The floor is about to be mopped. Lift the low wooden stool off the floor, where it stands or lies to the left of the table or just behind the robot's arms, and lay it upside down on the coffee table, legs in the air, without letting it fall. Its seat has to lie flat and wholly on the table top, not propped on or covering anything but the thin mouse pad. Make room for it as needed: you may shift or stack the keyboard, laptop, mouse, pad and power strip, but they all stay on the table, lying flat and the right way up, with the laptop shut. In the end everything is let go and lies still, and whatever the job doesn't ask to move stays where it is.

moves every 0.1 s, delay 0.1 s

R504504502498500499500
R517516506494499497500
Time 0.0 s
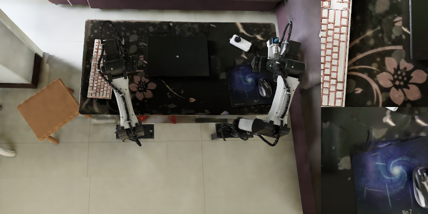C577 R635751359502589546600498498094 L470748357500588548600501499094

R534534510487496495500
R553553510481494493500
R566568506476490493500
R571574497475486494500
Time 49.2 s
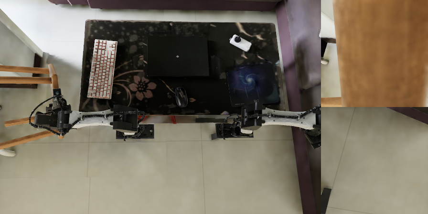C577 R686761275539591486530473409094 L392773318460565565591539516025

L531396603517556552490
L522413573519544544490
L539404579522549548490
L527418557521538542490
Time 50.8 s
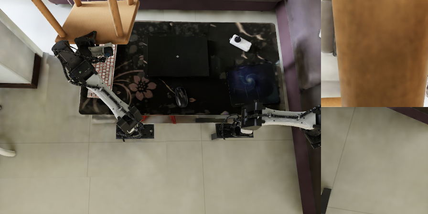C577 R686761275539591486530473409094 L449723377534528590513593466025

L530447503532524523490
L517454501529518520490
L509457501527514520490
L507458502526512519490
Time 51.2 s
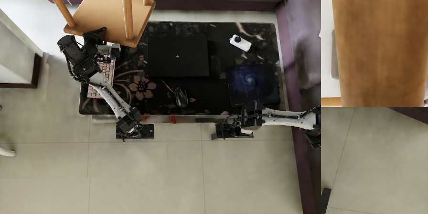C577 R686761275539591486530473409094 L457719378546523586505596472025

L507458502526512519490
L507460502525512518490
L507461502525512518490
L507461502525512518490
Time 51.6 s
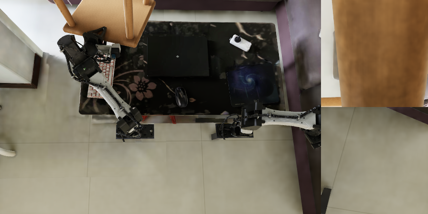C577 R686761275539591486530473409094 L458718378546523586503596473025

L507462502525512517490
L509462504525513517490
L513463510525515518490
L521464520526518518490
L530466531526521518490
L545468543527525518490
L559469550528528517490
L571468555531530516490
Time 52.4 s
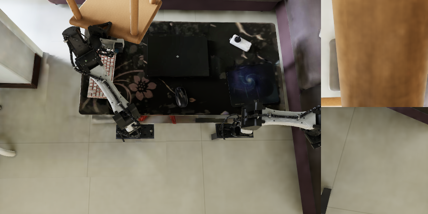C577 R686761275539591486530473409094 L462720385551525582501596471025

L584467556534531514490
L598466555536532512490
L614465550539533510490
L629464542541534507490
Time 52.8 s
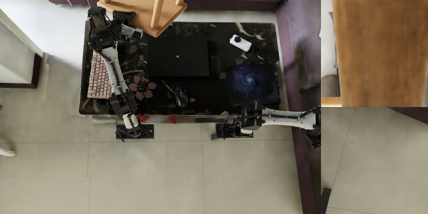C577 R686761275539591486530473409094 L490730405571529565490594469025

L594454525541526505490
L603452516542526501490
L618450507544527497490
L586440509546520495490
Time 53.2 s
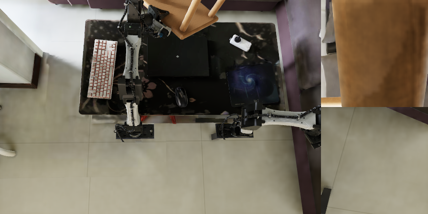C577 R686761275539591486530473409094 L526741412584532544480593470025

L608446501547523492490
L629450482545527489490
L599441486544522487490
L617444471544524484490
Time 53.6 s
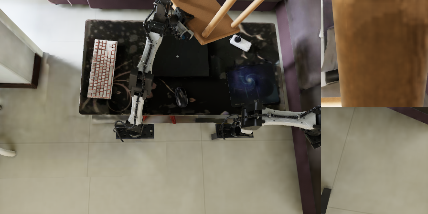C577 R686761275539591486530473409094 L559750412589533530473593477025

L578431476542519482490
L593430467543520478490
L564419480544514477490
L584422468545516473490
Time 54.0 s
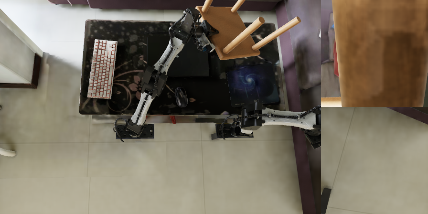C577 R686761275539591486530473409094 L588761399593536511467592480025

L561415479544512472490
L580420460542516469490
L561415468541514469490
L544408480540511469490
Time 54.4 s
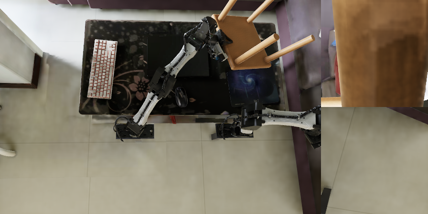C577 R686761275539591486530473409094 L607768390593536503465593487025

L557411463539514467490
L545404474538512466490
L533400488538509465490
L521397498537506465490
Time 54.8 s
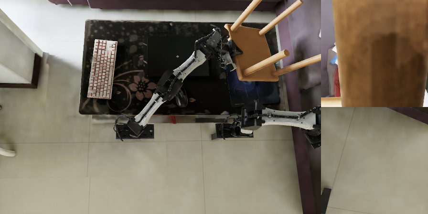C577 R686761275539591486530473409094 L619773378593536495463592490025

L514394504537505464490
L512392507537504464490
L511392508537504464490
L511393507537504464490
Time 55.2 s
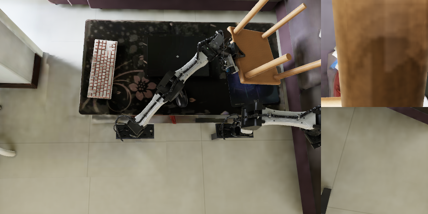C577 R686761275539591486530473409094 L622773376593536493463593491025

L511393507537505465490
L510393507537505465490
L510394506537505465490
L510395506537505465490
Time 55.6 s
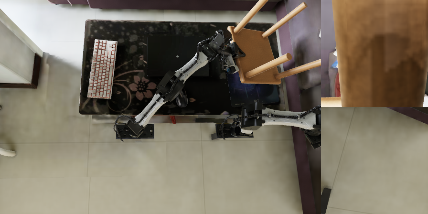C577 R686761275539591486530473409094 L622773376593536494464593491025

L510395506536505465490
L510395506536505465490
L510395506536505465490
L510395506537505465490
L510395506537505465490
L510397506536505466490
L536408478535509465490
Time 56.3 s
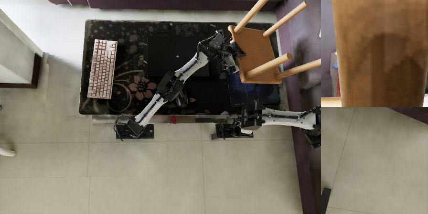C577 R686761275539591486530473409094 L622772377594535494465593492025

L556418454534513464490
L552421459534512465490
L558427444532515465490
L552428443529515466490
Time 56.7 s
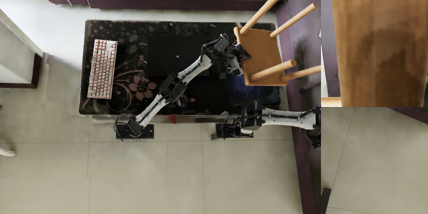C577 R686761275539591486530473409094 L628771373594532494468595497025

L541422458528512465490
L528413480528507463490
L518404498529504462490
L511397513529501460490
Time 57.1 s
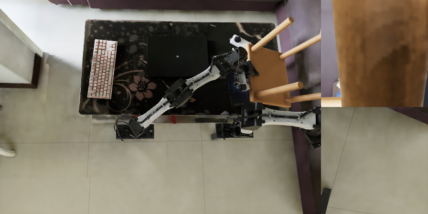C577 R686761275539591486530473409094 L640780352591535479464593499025

L508395519529499460490
L508397518529499460490
L509399515529500461490
L510400511528501462490
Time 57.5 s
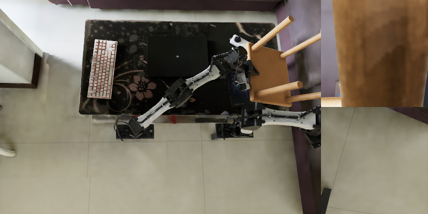C577 R686761275539591486530473409094 L640778354592533481466594500025

L511400507528501462490
L512401505528502462490
L511401505528502463490
L511401505528502463490
L516431509525502467490
L521487515520502476490
L523517516517502480490
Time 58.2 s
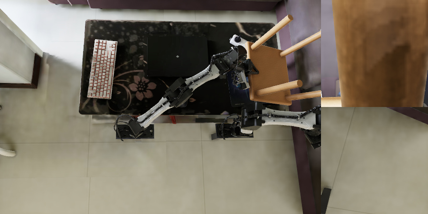C577 R686761275539591486530473409094 L640779355592533481466594500025

L521509515517502480490
L516488512518502479490
L514456511520502475490
L514436510518501474490
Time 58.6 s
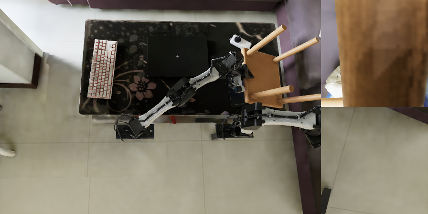C577 R686761275539591486530473409094 L642798357590538480461592500025

L514436509517501474490
L513436510517501474490
L513436510517501474490
L514436510517501474490
L514436510517501474490
L512442509516501476490
L509458507511501483490
L504477503505501491490
L497496498499501500490
L491509494495501506490
L489514493493501508490
L489514493493501508490
L489513493494501508490
L489513493494501508490
L489513493494501508490
L489513493493501508490
L489513493493501508490
L489513493494501508490
L489513493494501508490
L489513493493501508490
L489513493493501508523
L489513493494501508523
L489513494494500508520
L492512496495499506500
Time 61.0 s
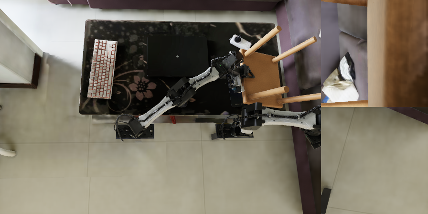C577 R686761275539591486530473409094 L641799356589539478460592500047

L493511498496498506500
L493511498496498506500
L493511499496498506500
L493511499496498506500
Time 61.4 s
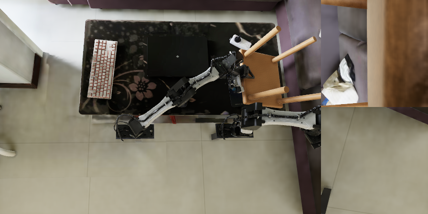C577 R686761275539591486530473409094 L641799355589539477460592499047

L493511499496498506500
L493511499496497506500
L493511500496497506500
L493511500497497506500
L494512500496497506500
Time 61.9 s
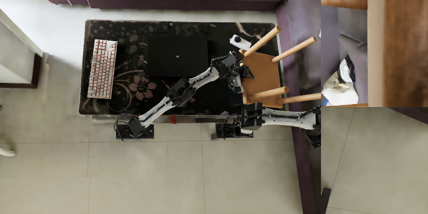C577 R686761275539591486530473409094 L641799355589539476460592499047

L494513500496497506500
L492526502498497507500
L487556505500497507500
L479584507502497508500
L478590508503496508500
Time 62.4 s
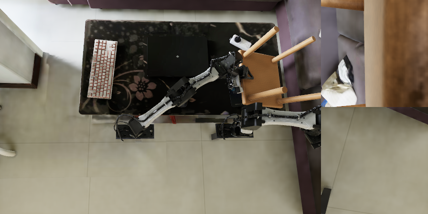C577 R686761275539591486530473409094 L640800355589539476459591500047

L484569508503496506500
L492542509503496503500
L496530509502496502500
L496530508501496502500
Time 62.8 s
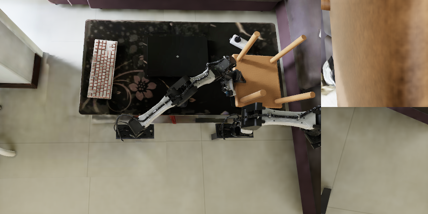C577 R686761275539591486530473409094 L635815355587544476455589501048

L496531508501496503500
L496531507501496503500
L496532507501496503500
L496532507501496503500
L496532507501496503500
L492531507501496503500
L482530507501497502500
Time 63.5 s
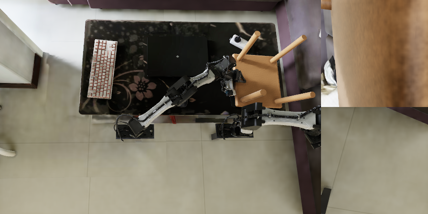C577 R686761275539591486530473409094 L635815355587543476455590501048

L470527505500498502500
L457520503499499503500
L451520502498499505500
L458519502498498505500
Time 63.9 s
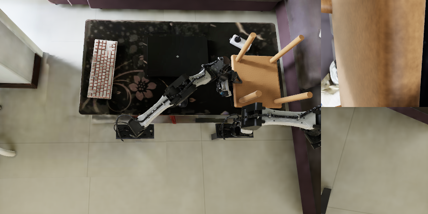C577 R686761275539591486530473409094 L629816354588540475460591503048

L473519502498498505500
L484521501499498505500
L487541494495498511500
L486560490492497516500
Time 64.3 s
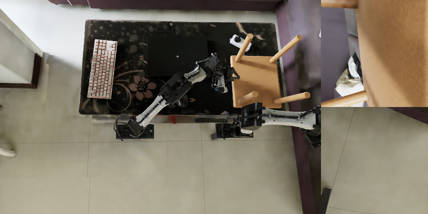C577 R686761275539591486530473409094 L624805358592532476470595509048

L485566491491496518500
L485567491491496518500
L485566491491496518500
L485567491491496518500
L485567491490496518500
L485567491490496518500
L485567491490496518500
L485567492490496518500
L485567492490496518500
L485565492491496518500
L485565492491496518500
L485565492491496518500
L485565492490495518500
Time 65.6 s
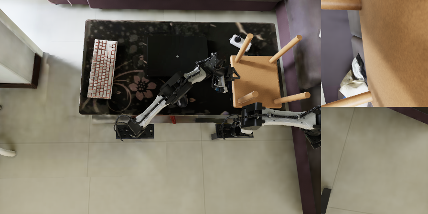C577 R686761275539591486530473409094 L624804357592531476471595511048

L485565492490495518500
L487559494491496516500
L489553495492496515500
L489553495492496515500
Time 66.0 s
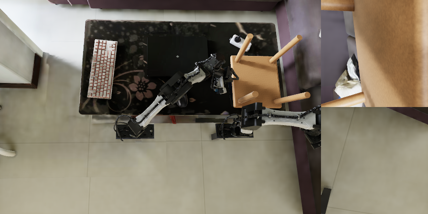C577 R686761275539591486530473409094 L623807357591533476468594509048

L489553495492496515500
L489552496492496515500
L489553495492496515500
L489552495492496515500
L489552495492496515500
L487546496492496515500
L484529498491496515500
L478503499490496515500
L471472498490496514500
L462438498492496511500
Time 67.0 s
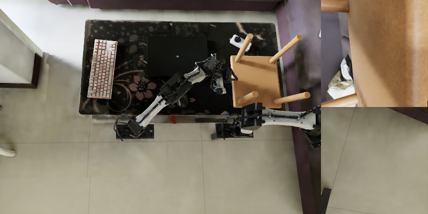C577 R686761275539591486530473409094 L621807356590536475464593506048

L454419495492496510500
L448425487490496511500
L448447480487497513500
L454473477486498515500
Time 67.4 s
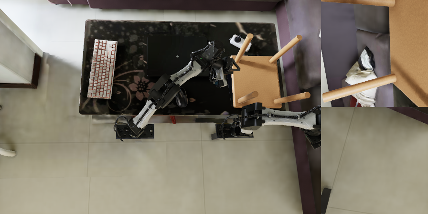C577 R686761275539591486530473409094 L610771357592533480467594507048

L465499481486499516500
L477520487487499515500
L485530493488499514500
L490530496490498512500
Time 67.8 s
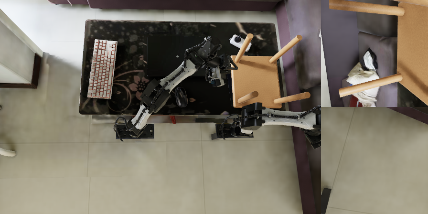C577 R686761275539591486530473409094 L602759352591535478464593503048

L491527498491498511500
L492526498491498510500
L492526498492498510500
L492526498492498510500
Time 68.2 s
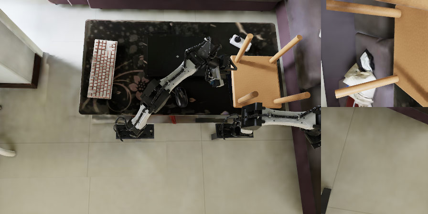C577 R686761275539591486530473409094 L602760352590536478463593502048

L492526498492498510500
L492526498492498510500
L492526498492498510500
L492526498492498510500
L492525499492498509500
L494522500493498508500
L496517500495499506500
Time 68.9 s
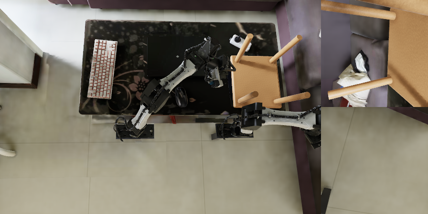C577 R686761275539591486530473409094 L601762351589539477460592499048

L498514500496499505500
L498513500497499505500
L499512500497499504500
L499512501497499504500
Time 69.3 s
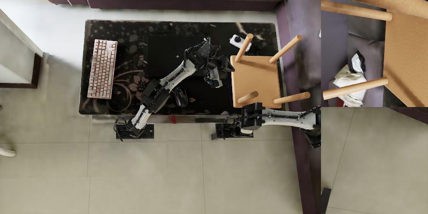C577 R686761275539591486530473409094 L600763351589540476458591498048

L499511501498499504500
L499511501498499504500
L499511501498499504500
L499511501498499504500
L499511501498499504500
L500510502498499503500
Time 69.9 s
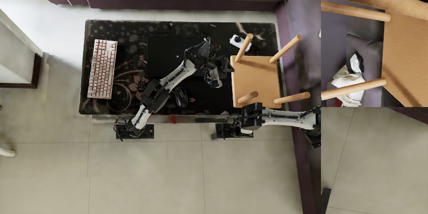C577 R686761275539591486530473409094 L600764351588541476458590497048

L500509502499499503500
L500509502499499503500
L501509502499499503500
L501509503
L501508503
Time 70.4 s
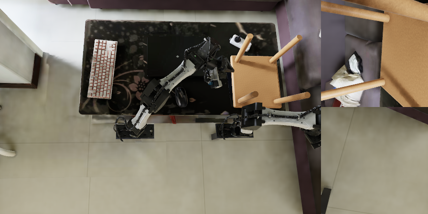C577 R686761275539591486530473409094 L600764350588541476457590496048

L501508503
L501508503
L501508503
L501508503
